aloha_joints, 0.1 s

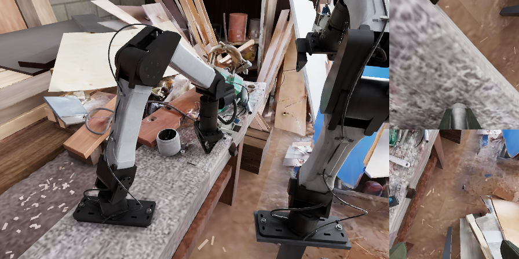R joints -12 76 99 -85 -6 -11, 270 -269 316, 48 0 -88, 1 -100 1, 92. L joints -38 113 74 -52 0 27, 274 12 18, -1 0 -100, -91 -42 1, 15. Camera -402 -12 545, 83 8 -55, 10 -99 0
[-0.671, 1.972, 1.299, -0.907, -0.001, 0.464, 0.16, -0.210, 1.327, 1.721, -1.477, -0.097, -0.199, 1.00]

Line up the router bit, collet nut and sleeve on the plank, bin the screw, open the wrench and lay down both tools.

[-0.649, 1.929, 1.342, -0.967, -0.001, 0.488, 0.10, -0.210, 1.327, 1.721, -1.477, -0.097, -0.199, 1.00]
